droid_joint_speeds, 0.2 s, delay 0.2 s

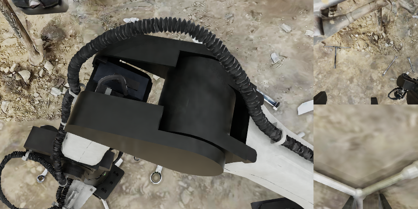R joints 67 147 77 -18 -3 -72, 148 80 14, -3 5 -100, 66 75 2, 27. L joints 12 76 98 -84 6 12, 272 321 509, 47 -1 -88, -3 -100 0, 94. Camera 0 -5 698, 42 -9 -90, -15 -99 3

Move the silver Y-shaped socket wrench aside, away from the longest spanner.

[-0.06, -0.15, 0.37, -0.52, 0.02, -0.11, 0.70, 0.00, 0.00, 0.00, 0.00, 0.00, 0.00, 0.00]
